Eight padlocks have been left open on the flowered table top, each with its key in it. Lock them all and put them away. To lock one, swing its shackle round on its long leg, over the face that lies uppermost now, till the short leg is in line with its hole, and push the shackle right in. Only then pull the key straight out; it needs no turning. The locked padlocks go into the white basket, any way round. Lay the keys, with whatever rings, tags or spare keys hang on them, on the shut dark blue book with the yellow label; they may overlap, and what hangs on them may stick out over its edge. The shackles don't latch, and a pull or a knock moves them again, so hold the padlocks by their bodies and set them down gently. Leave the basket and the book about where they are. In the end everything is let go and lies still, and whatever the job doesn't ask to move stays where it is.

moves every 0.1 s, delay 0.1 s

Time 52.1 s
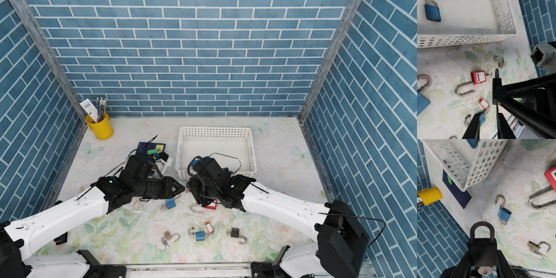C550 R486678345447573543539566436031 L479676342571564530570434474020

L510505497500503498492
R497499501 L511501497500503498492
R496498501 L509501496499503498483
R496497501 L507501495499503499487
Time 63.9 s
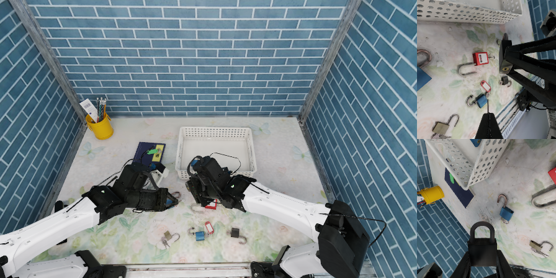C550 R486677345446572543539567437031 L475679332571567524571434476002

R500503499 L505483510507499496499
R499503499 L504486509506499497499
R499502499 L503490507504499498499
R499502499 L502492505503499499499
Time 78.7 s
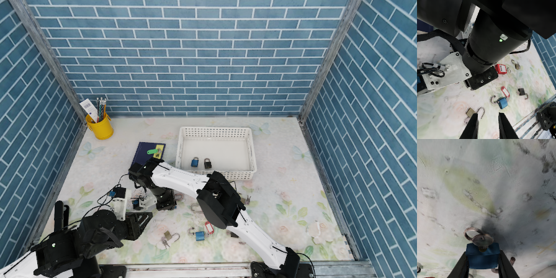C550 R466712344513599502480500598035 L454677320557553562579443477024

R499441509501567532490
R498448510498568533490
R498456509495567533490
R499461507492565533490
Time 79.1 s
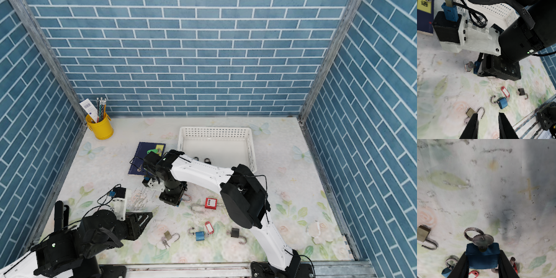C550 R472701344493600501541502591035 L454677320557553562579443477024

R498460508490564534490
R497458510488563535490
R496456512487561536490
R497455512485559537490 L510500504500500500488
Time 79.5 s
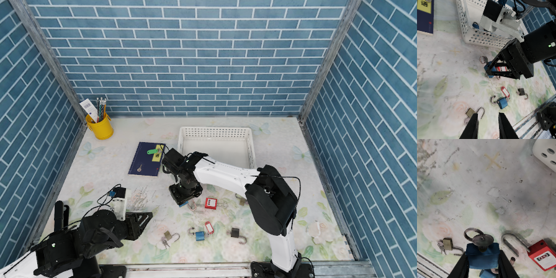C550 R479696342471596503587525542035 L454677320557553562579443477024

R498456512483557538490 L521499507500500500488
R499455512481554538490 L534501517500500500493
R499453513480552539490 L542501525
R501451513478549539490 L537498529501498496500
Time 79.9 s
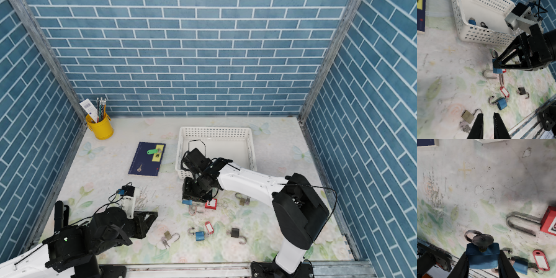C550 R485692342451587507585549483035 L462680323555558560581447476013

R502450512477546540490 L532494528503498494500
R504449512477541539490 L521490521503498493500
R505449512478537537490 L516488514503500493500
R495457514481530534490 L510492508502501495500
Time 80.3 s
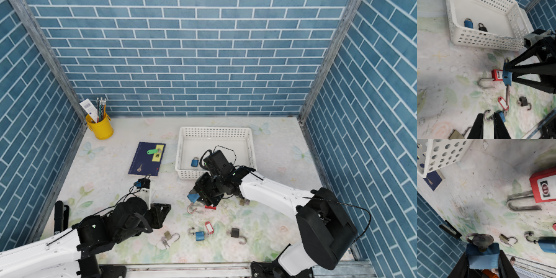C550 R490688342437576513556557440035 L469681329555557561581446478013

R486466515485523530490 L507496506
R483472514492514523490 L504500503
R485472512499508518490 L503501502
R488472512503504514490 L501501502
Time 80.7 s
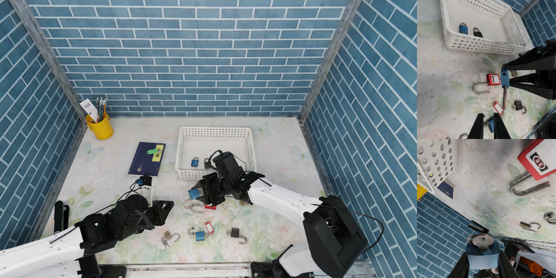C550 R489685343428567516528551418035 L471679331557554562579444477013

R491475510505501511490 L501501502
R492476509506500509490 L501502501
R493477508507499509490 L501502501
R494479508506499508490
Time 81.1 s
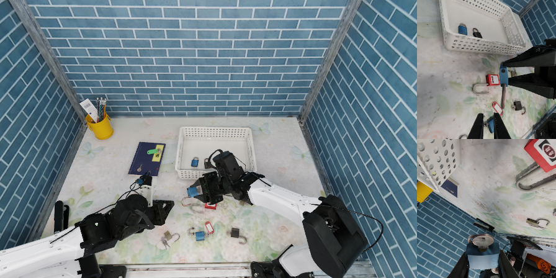C550 R488683344425563518523551417035 L471679331557554562579444476013

R496482507506499506490
R497486504505500504490
R498489502504500502490
R499493501
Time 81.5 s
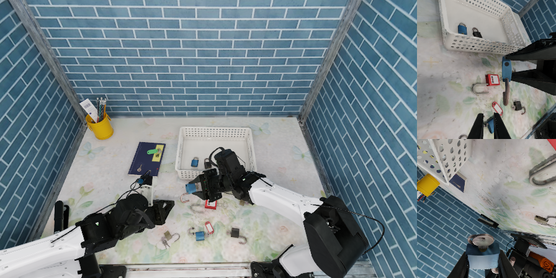C550 R487679346421558520521556419035 L471680331557554561579443476013

R500498500
hold
hold
L504506506513509511500
L510511512526518521500
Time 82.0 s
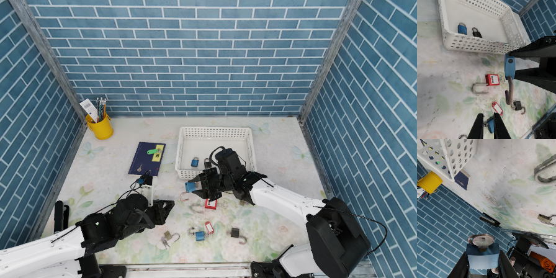C550 R487679346421558520520556420035 L471679332557554561579445474013

L510516514535526531500
L508519512539529538500
L506510509536528535500
L506502506533526531500
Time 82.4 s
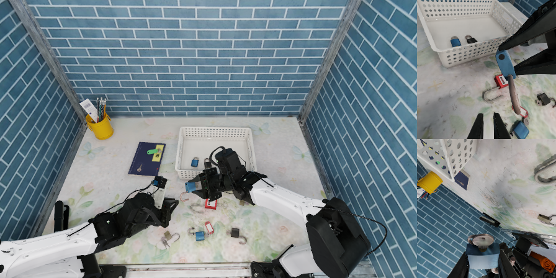C550 R487679346421558520520556420035 L475685336557553563579485441013

L503499504523517521500
L501500501514510513500
L499502500507505507500
L498503500503502504500
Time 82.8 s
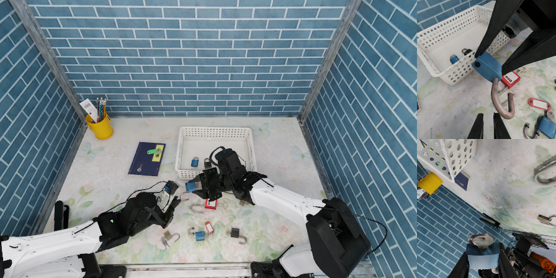C550 R487679346421558521520556420035 L476684337558551564570509429013

L498503499
L498503499
L498503499
L498503499
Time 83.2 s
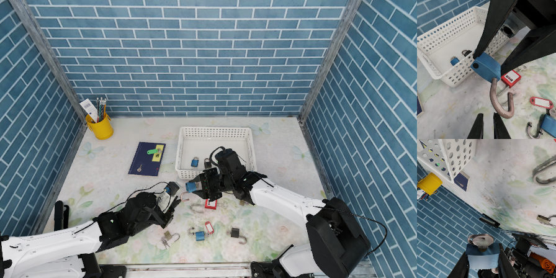C550 R487679346422558521520556420035 L476684337558551564569511429013

L498503499
L498503499
L499503499
hold
hold
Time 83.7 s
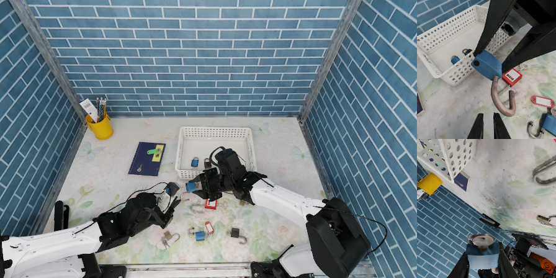C550 R487679346422558521521556420035 L475684337557551564570512429013

hold
hold
L504494502502500496500
L508487505505500492500
L509484506506500491512
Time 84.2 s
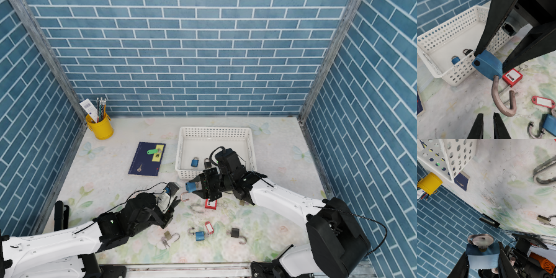C550 R487679346422558521521556420035 L475684337557550565570511429013

L509482506506500491512
L508481505505500492507
L508480505505500492500
L508479505505501491500
